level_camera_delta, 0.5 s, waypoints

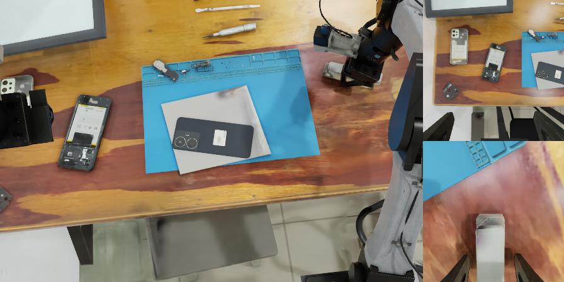R 246 826 468, -24 97 8, 36 1 93, 51. L -308 545 249, -6 88 46, 99 0 11, 92. Camera 845, -5 93 36, 100 6 0

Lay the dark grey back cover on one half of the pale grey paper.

R475419488499499500510 L500505502
